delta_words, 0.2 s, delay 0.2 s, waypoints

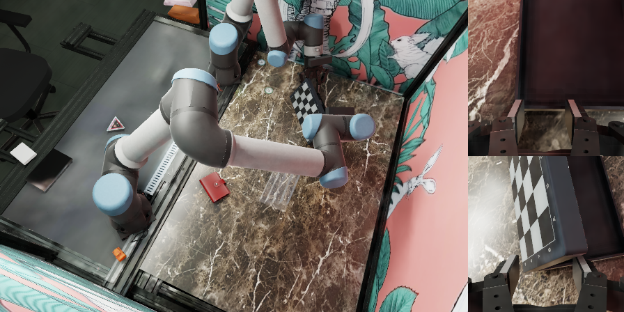R 338 1025 627, -12 88 45, 99 11 6, 45. L 349 1100 901, 12 86 -49, -97 0 -23, 36. Camera 1135, 0 89 46, 100 0 0

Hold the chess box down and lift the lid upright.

R left 24 up 4 near 2 tipaway 1 ccw 6 tipright 4 close 17 L down 2 tipaway 0 open 1
